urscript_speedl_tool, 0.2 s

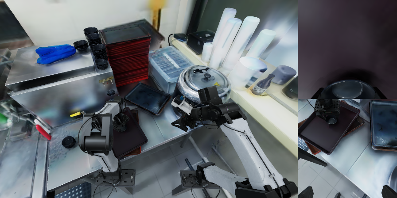R 147 536 339, -61 72 32, 47 1 88, 86. L -168 780 413, 2 100 3, 52 -4 85, 61. Camera 829, 1 76 65, 100 -2 0

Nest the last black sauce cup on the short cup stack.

speedl(in_tool([0.000, 0.000, 0.000, 0.00, 0.00, 0.00]), a=5) # right
rq_move(20) # right
speedl(in_tool([0.033, -0.081, -0.101, 0.11, -0.07, 0.18]), a=5) # left
rq_move(121) # left
